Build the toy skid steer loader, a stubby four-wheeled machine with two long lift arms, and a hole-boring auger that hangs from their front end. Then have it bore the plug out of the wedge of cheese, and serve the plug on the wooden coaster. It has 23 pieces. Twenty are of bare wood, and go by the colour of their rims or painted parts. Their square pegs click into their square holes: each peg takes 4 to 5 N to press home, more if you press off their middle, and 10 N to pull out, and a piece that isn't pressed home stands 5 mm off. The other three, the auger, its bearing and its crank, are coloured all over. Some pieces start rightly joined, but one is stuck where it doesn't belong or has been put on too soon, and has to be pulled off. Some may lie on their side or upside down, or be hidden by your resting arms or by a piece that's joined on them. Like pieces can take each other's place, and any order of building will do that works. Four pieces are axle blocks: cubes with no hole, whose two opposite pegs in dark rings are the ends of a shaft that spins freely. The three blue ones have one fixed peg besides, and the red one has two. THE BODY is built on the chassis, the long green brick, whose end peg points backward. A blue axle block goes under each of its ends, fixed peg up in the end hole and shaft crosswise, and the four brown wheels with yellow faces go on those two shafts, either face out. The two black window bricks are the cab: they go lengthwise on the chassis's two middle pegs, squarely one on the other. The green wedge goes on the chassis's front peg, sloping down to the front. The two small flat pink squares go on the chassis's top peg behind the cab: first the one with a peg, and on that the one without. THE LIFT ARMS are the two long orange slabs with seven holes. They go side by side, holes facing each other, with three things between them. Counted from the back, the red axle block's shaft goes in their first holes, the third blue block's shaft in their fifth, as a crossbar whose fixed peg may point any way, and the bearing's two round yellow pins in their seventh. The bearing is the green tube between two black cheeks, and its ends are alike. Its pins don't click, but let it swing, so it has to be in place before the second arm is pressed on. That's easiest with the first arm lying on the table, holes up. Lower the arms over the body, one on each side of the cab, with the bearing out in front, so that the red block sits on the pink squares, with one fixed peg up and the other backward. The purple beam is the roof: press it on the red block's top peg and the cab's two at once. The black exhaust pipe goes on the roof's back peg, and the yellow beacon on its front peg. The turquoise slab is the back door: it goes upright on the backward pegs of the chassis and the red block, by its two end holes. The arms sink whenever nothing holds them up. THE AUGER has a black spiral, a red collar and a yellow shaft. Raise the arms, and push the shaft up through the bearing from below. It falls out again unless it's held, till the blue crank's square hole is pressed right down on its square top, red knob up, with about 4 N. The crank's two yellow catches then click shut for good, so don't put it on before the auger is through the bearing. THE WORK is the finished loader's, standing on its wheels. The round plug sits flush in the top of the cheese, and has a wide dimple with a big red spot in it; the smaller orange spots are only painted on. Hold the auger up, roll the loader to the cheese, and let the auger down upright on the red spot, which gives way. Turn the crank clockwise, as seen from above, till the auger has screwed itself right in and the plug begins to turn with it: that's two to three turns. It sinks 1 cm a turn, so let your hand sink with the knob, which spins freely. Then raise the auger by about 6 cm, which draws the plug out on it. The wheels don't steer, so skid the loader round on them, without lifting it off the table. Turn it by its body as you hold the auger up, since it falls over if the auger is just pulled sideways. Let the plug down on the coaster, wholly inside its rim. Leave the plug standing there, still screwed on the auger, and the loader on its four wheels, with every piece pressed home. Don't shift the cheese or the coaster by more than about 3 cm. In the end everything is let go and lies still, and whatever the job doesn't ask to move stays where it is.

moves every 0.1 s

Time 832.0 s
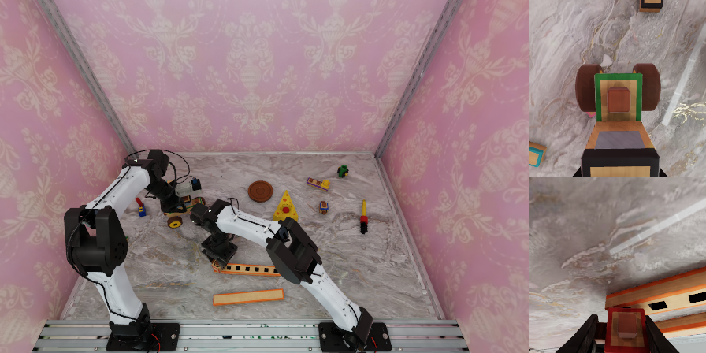C550 R459710330486595472587499450042 L427693377529595510532500405031

R502501497500472500490
R502500497501473500490
R502500498501474500490
R502500500501477501490
R502500500502479500490
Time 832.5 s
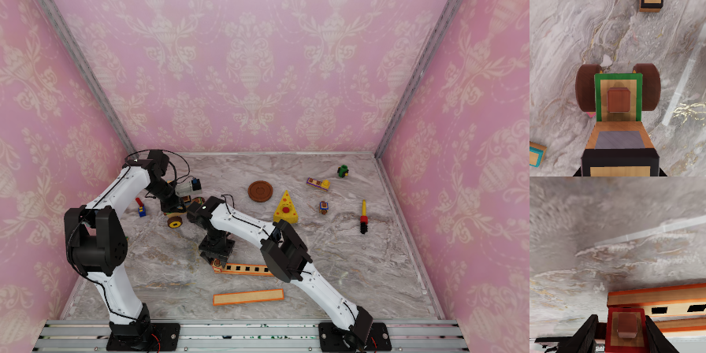C550 R459710330492594468597499474042 L427693377529595510532500405031

R502500500502482500490
R502500500502485500490
R502500500502489500490
R502500500503492499490
R502501500503495499490
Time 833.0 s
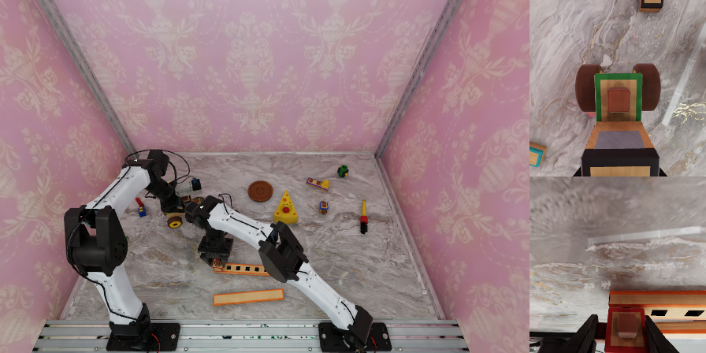C550 R459710330495594467599501489042 L427693377529595510532500405031

R502500501502496499490
R502500501502497499490
R502500501502498499490
R502500501
R502500501
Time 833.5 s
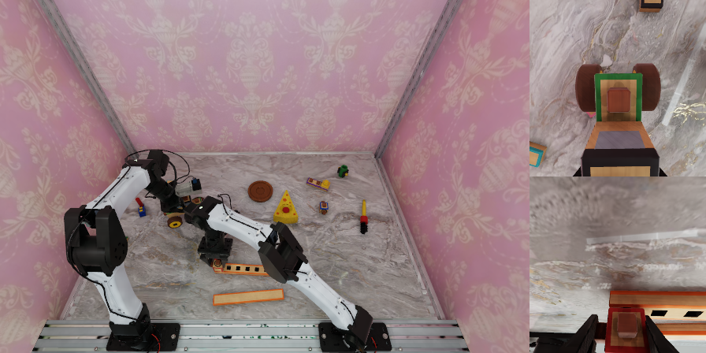C550 R459710330496595468600501491042 L427693377529595510532500405031

R502500501
R502500501
R502500501
R502500501
R502500501
R501500500501500500514
R500500500
R500499500500500501521
R497495499499501503512
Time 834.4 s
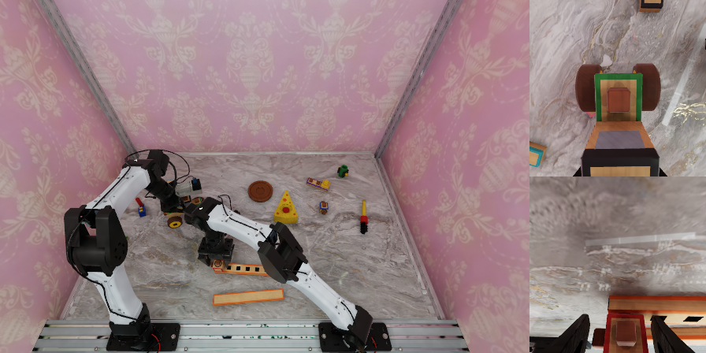C550 R459712331497595469600501492062 L427693377529595510532500405031

R498496498499501502507
R501496498
R502496498
R502496498
R502496498
R502496498
R502496498
R502496498
R502494498
R502491498
R502481498506501500500
R502472499513501499500
R502460500519501499500
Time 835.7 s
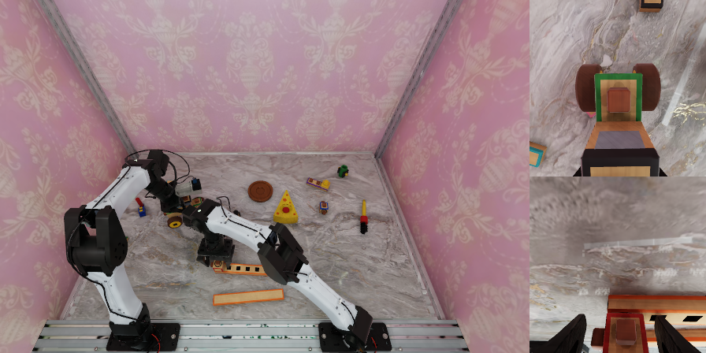C550 R460712330501597474600497494066 L427693377529595510532500405031

R500448502523502501500
R495438505525503505500
R494434508527504507500
R507441506520505508500
R522452503512505507500
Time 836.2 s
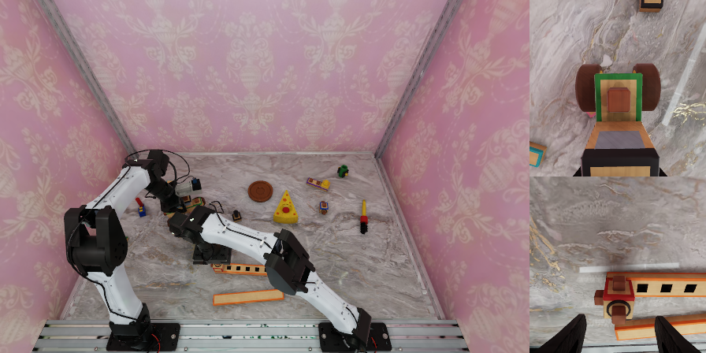C550 R463700329506600499600494497066 L427693377529595510532500405031

R533460503506505507489
R533462507505505510489
R532463513505504511494 L511500492500504500490
R531465516504503512500 L521500483500507500490
R529467517505501512500 L530500475500510500490
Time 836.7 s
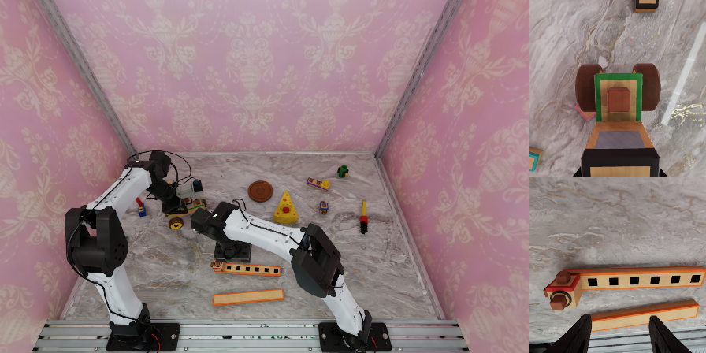C550 R480695329508600501599492493055 L429694374529595508530499405031

R530470517506500511500 L536497471500511500490
R530472518509498511500 L536494473502511500490
R530473520513496512500 L534495474502511500490
R530473523516494513500 L533498474502510500490
R529473526518494514500 L532500474501510500490
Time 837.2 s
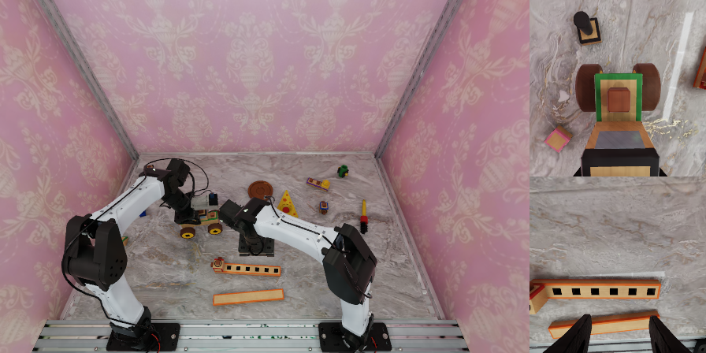C550 R497692334506600508600495497055 L444693363530595503513499401031

R526474529519493514500 L532503474501509500490
R525476531519493513500 L532505475501509500490
R524477532519493513500 L530511476501509500490
R524477532519492512500 L528516478501509500490
R525477533520492512500 L518514487502505500490
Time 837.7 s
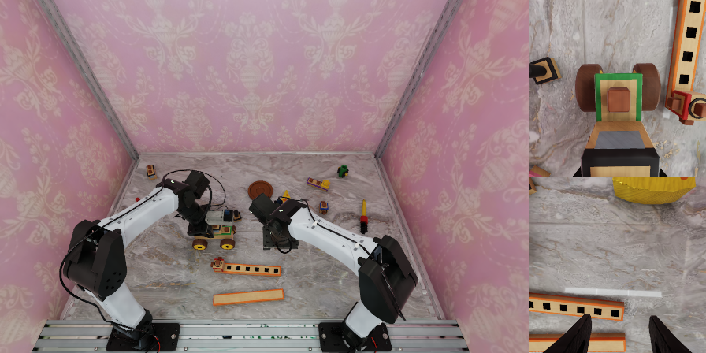C550 R512691342499597523600500504055 L456697352530595497499498400031

R524476534521491512500 L509509495502502500490
R523476535521491513500 L503504502503500499490
R521476536522491513500 L501504504503499499490
R519476537522490513500 L500507501
R518475537522489513500 L500508500
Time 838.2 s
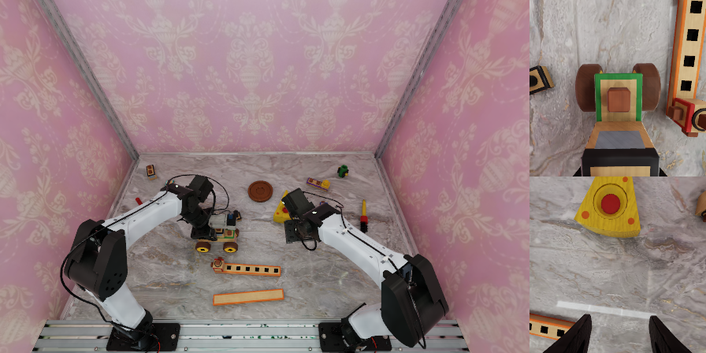C550 R528692351494593537599503510055 L457700352531595498497499400031

R516474538523488513500 L500508500
R516473539524488513500 L500507501
R515473540524487513500 L500508501
R515471541525487513500 L500509500
R514470542526486512500 L499508500
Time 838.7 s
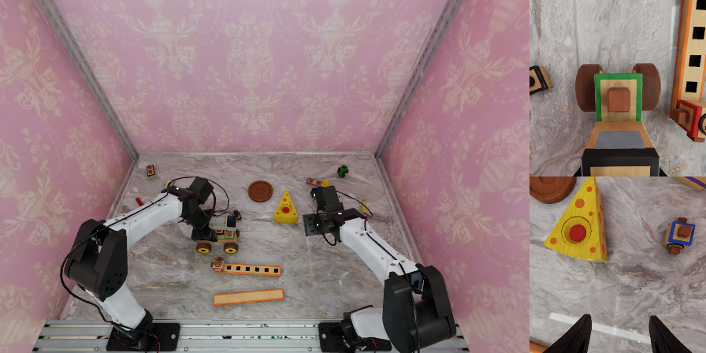C550 R542694361486587548598507517055 L458701352531595499497500400031

R514469543527486511500 L499506500
R514468544528486511500 L499505500
R515470545528486510500 L499505500
R516473544527486510500 L499505499499499501514
R516472544527485509500 L499505499
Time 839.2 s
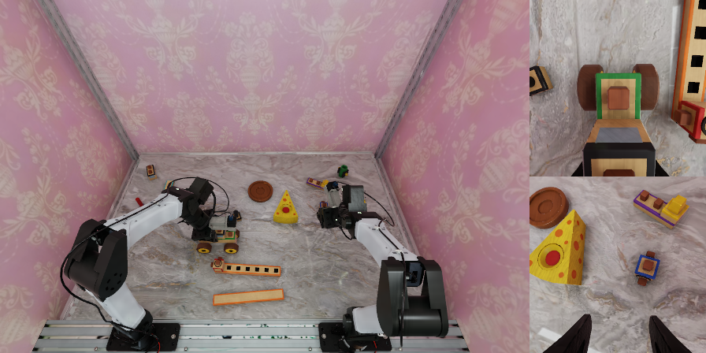C550 R555695372476577560596510526055 L458702352532595500498501400039

R516470545528485508500 L499505499499500501518
R516468545529485508500 L498505498499500501507
R516466546530485507500 L498505497
R517462548531486507500 L498504497
R518458550532486506500 L499502499
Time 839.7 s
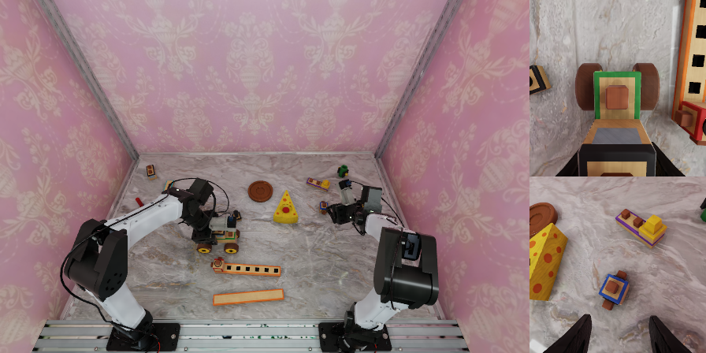C550 R564701381466567566593513534055 L458702352532595500498501400051

R519455552533486505500
R520455551533486504500 L497488499
R520458549532486504500 L495475500
R520459548531486504500 L493462500
R520460547531486504500 L493452501
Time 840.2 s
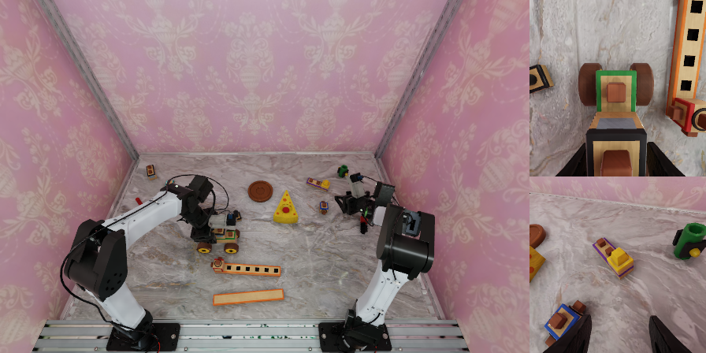C550 R576703398457550575589511544055 L457698352531595499498499400051

R519461545528488502500 L491448499
R519462544525489501500 L489448496
R518464543521491500500 L490456494
R518467543518492500500 L491464493
R512467529515493500500 L493477491
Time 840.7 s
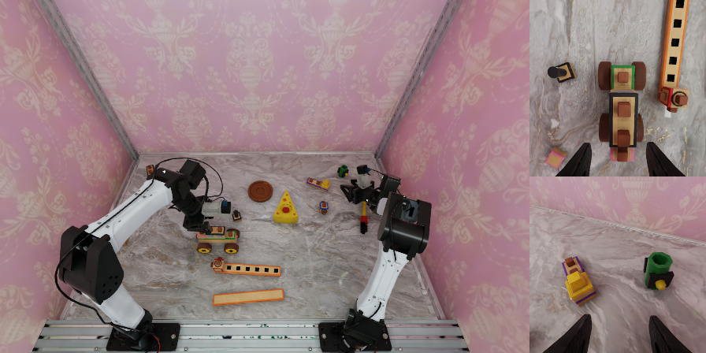C550 R584705414452539579587505550055 L455683353531595500499500400051

R510471525513494500500 L495482493
R508473523511494501500 L496483495
R509475526511494501500 L497482498
R507474518510495501500 L498483499
R505474514509495501500 L498486499
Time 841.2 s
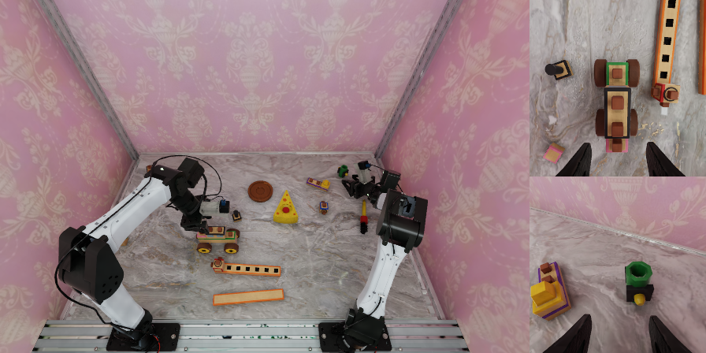C550 R587707421452538579586504551055 L454682352530595498499498400051

R504473513509495501500 L498487499
R505471516510495501500 L499487499
R504473514509495501500 L499486500
R502472511509495501500 L499488500
R502472511509495501500 L499492500
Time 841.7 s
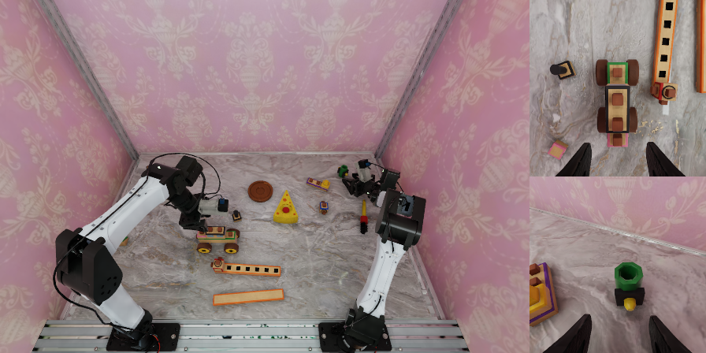C550 R589709425452538579586504551055 L454679352531595499498500400051

R502471512510495501500 L500497499
R502471513510495501500
R501470511509495501500
R500469509509495501500
R499468507509495501500
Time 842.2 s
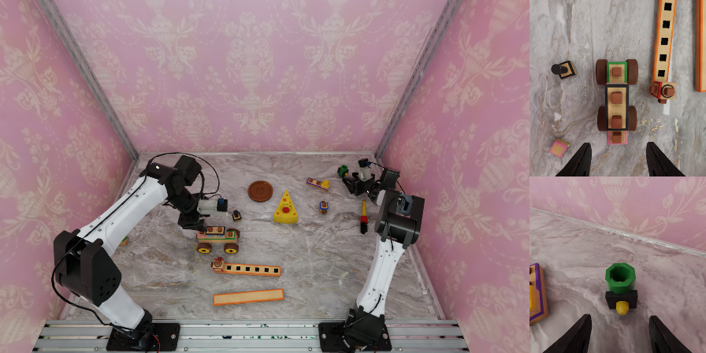C550 R590710427452538579586504551055 L453678352531595499498500400051

R499468506510495501500
R499468506510495501500
R499468506510495501500
R499470506509496501500
R500475504508497500500
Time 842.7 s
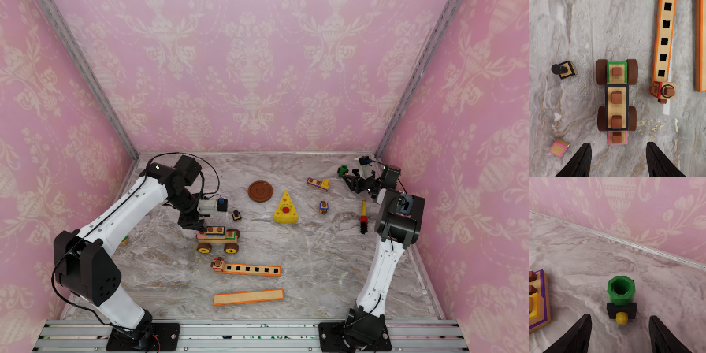C550 R589706428449534579584502553055 L453678352531595499498500400051

R501482501505498501500
R502487500503499500500
R502489501
R501491501
R500492501
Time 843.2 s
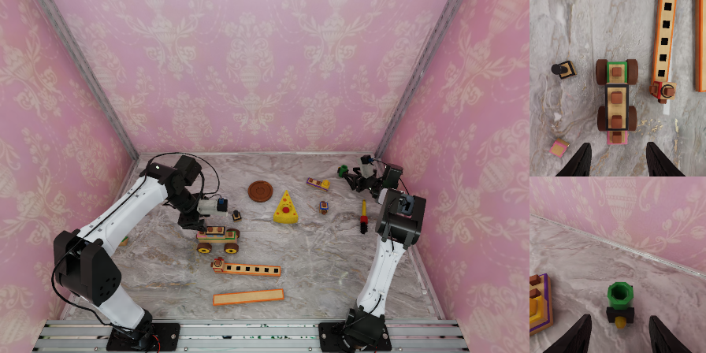C550 R590704428447531579584501555055 L453678352531595499498500400051

R500494501
R500494501
R500494500
R500495500
R500497500
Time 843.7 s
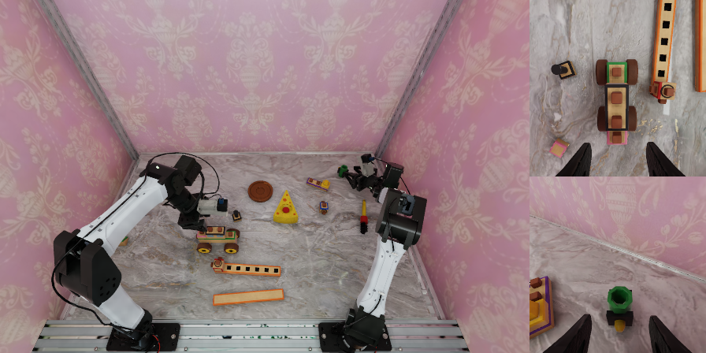C550 R590702429448530580584500555055 L453678352531595499497500400051

hold
R499504500
R500505500
R500505500
R500504500
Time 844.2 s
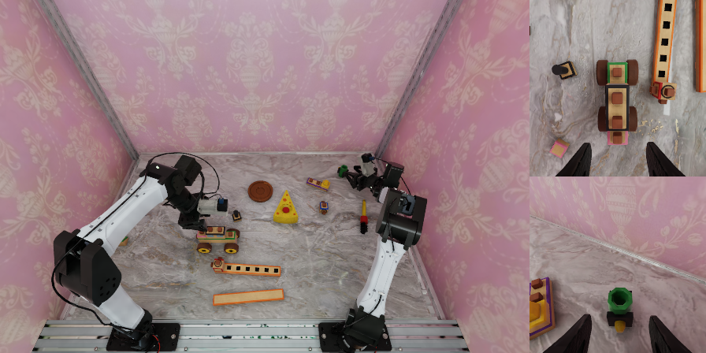C550 R590702429448530580584500555055 L453678352531595500497500400051

R500504500
R500503500
R500503500
R500503500
R496510506
R493515511
R494516511
R491524511
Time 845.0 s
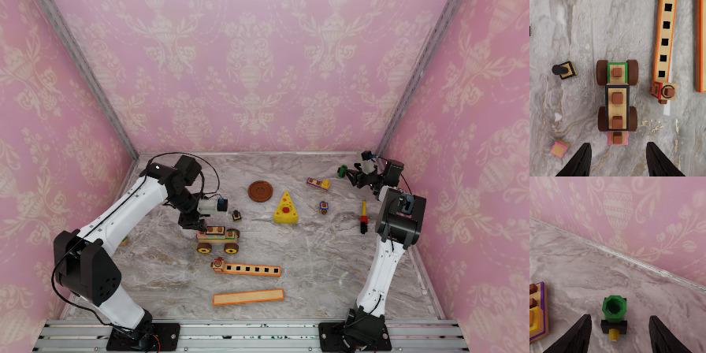C550 R590700431449529581584498554055 L453678352531595500497500400051

R490531509497501502500
R491532509497501502500
R493529508498501502500
R495523508
R495520508
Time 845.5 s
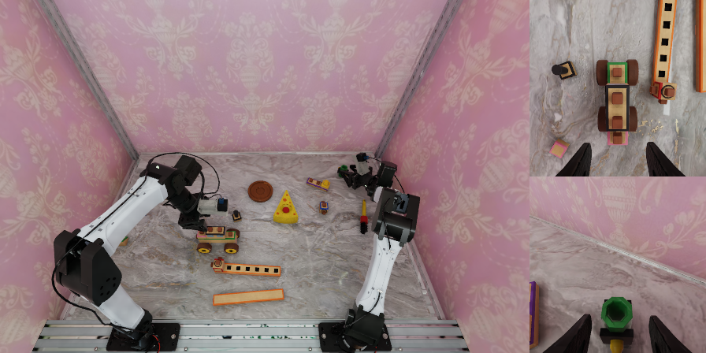C550 R587705433449530580584499554055 L453678352531595499497500400051

R495520508
R494522507
R494523505
R495522503
R496520502
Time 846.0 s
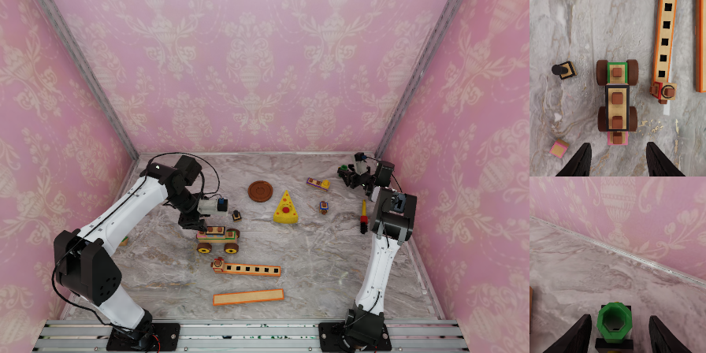C550 R586707436449530581584499554055 L453678352531595499497500400051

R497517502
R497517502
R497517501
R497517500
R498511499
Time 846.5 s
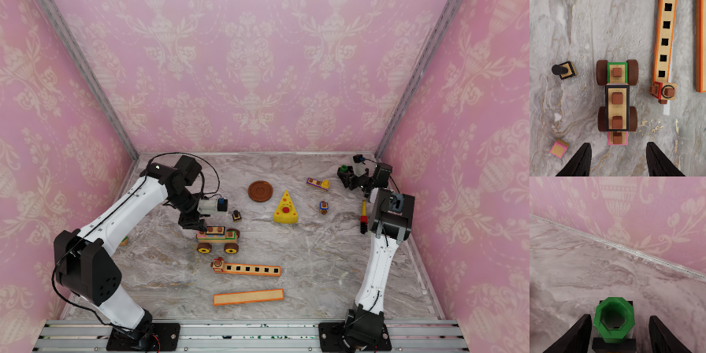C550 R586711436449530580584500554055 L453678352531595499497500400051

R499504500
hold
hold
hold
hold
hold
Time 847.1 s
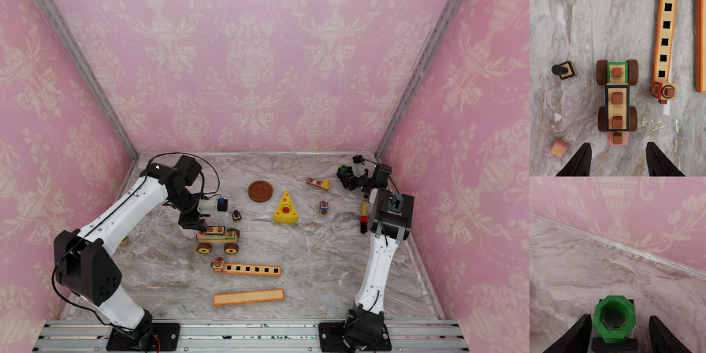C550 R586711436449530580584500554055 L453678352531595499497500400051

R500500499499500500464
R500500499499500500464
R500500499499500500481
R500500499499500500492
R500500499499500500492
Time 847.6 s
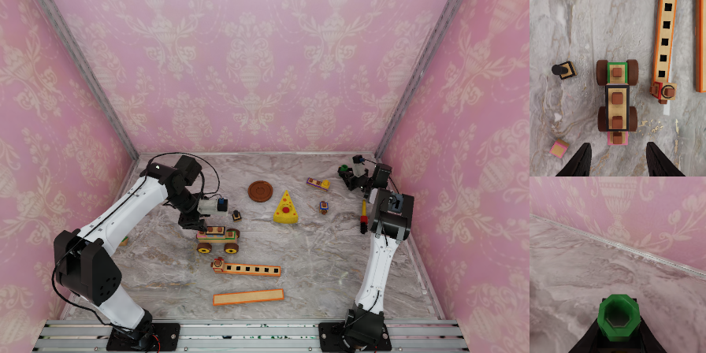C550 R586711436449530581585500553028 L453678352531595499497500400051

R500500499499500500492
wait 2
R500487499 L491495510499493502500
R500475499 L482491519498487504500
R497472486497498496490 L475490529497482505506
R494469474496496492490 L471492533497479507506
R491467465497494488490 L469499531496478509500
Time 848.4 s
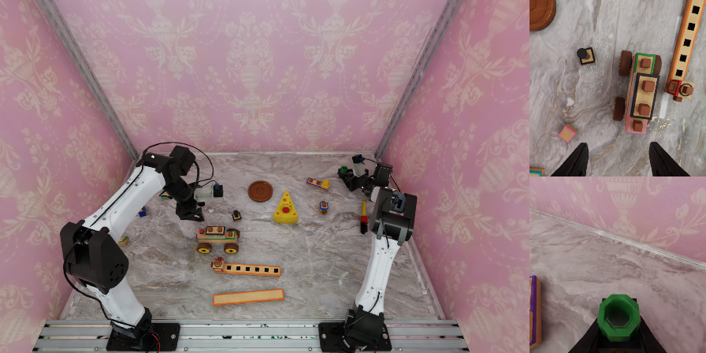C550 R584709431448537577584503555028 L448676362529596502514498401056

R490468461498493486490 L468504529495478510500
R489475460497493485490 L468508528495478510500
R489483458496493485490 L468510529496477510500
R487488457495493485490 L469513529496477510500
R485490456494492485490 L470516528496477510500
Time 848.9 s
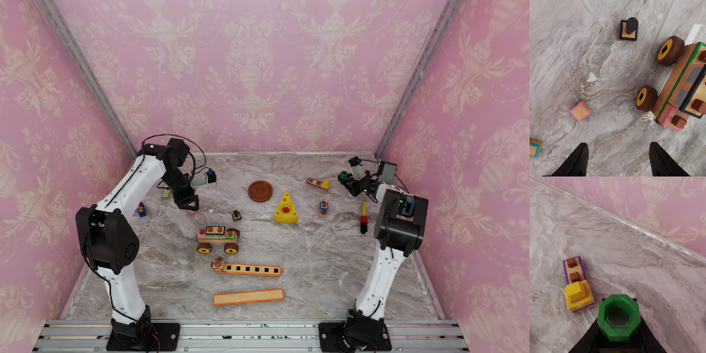C550 R580701416449551570579494562028 L439682375521598503540494409056

R483490457494492485490 L471520527497477510500
R482489457495491485490 L472524525497477510500
R482491456495492485490 L475527524498476510500
R483493456494492486490 L478528526499476510500
R483494456494492486490 L481531524500476510500
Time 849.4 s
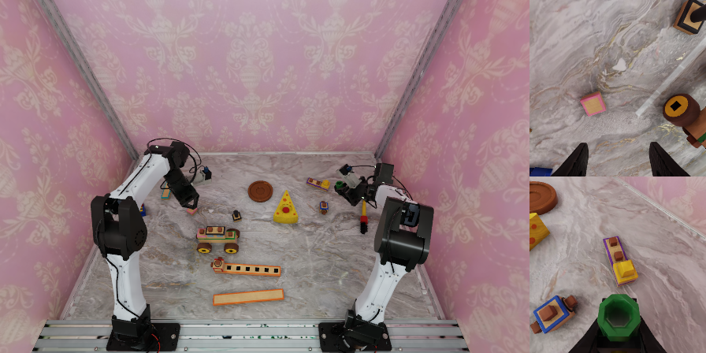C550 R573698401453565560570487570028 L432694382512599499563492423056

R483494457493492486490 L482533522500476510500
R482496455493493486490 L485530517501478510500
R482497455493493486490 L486529512500480509500
R482498455492493486490 L488523507500484508500
R482499456492493486490 L489520504500487507500
